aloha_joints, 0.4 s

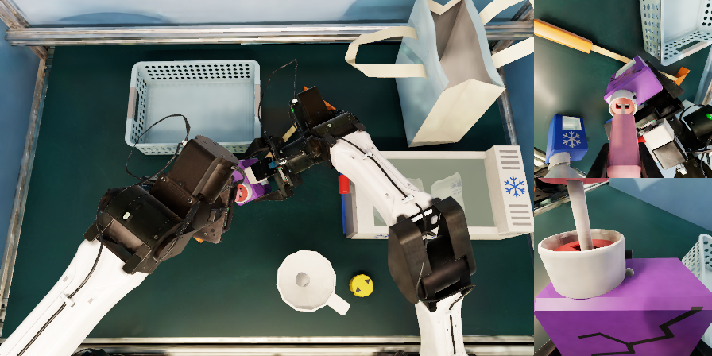R joints 26 134 106 -48 -61 -88, 377 38 100, -27 84 -48, 88 41 22, 80. L joints -36 93 92 -63 0 -112, 307 72 226, 35 -26 -90, 89 -21 41, 24. Camera 150 -1 853, 29 1 -96, 0 -100 -1
[-0.633, 1.622, 1.609, -1.092, 0.008, -1.958, 0.26, 0.457, 2.331, 1.845, -0.832, -1.068, -1.537, 0.87]

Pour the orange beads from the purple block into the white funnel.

[-0.632, 1.635, 1.576, -1.041, 0.005, -1.956, 0.00, 0.458, 2.332, 1.854, -0.844, -1.074, -1.539, 0.42]
